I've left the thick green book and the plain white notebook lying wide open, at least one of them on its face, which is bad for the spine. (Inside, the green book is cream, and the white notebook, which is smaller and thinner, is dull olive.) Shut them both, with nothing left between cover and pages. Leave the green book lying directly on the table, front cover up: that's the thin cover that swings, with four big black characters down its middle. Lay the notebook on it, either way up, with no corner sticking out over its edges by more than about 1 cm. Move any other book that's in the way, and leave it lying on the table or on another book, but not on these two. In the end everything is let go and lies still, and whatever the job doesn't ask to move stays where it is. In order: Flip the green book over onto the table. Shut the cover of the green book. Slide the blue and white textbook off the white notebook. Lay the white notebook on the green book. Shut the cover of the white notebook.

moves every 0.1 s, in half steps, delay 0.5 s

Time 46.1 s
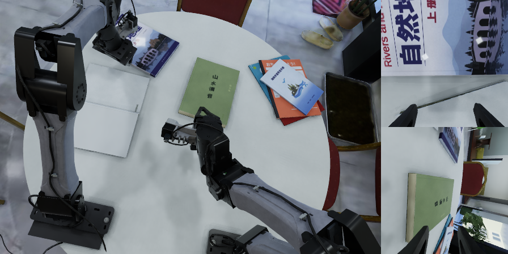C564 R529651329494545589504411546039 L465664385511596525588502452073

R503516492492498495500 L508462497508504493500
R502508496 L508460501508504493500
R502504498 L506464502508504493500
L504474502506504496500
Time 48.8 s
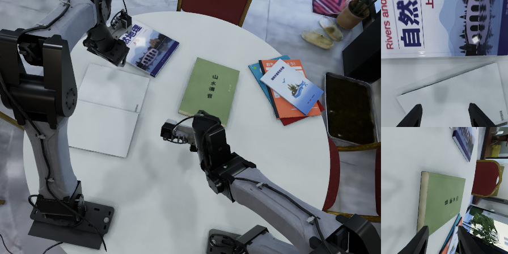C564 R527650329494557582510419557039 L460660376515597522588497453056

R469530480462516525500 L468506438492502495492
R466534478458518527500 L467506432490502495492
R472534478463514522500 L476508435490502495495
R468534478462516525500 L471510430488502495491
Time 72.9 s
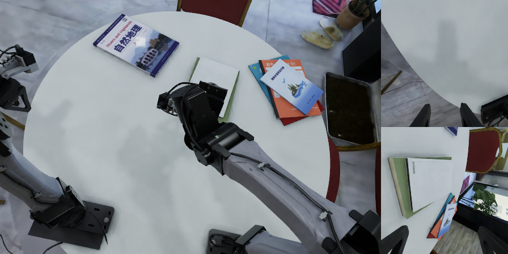C564 R531635333522557579514418555092 L410653328525597499587477457039

done
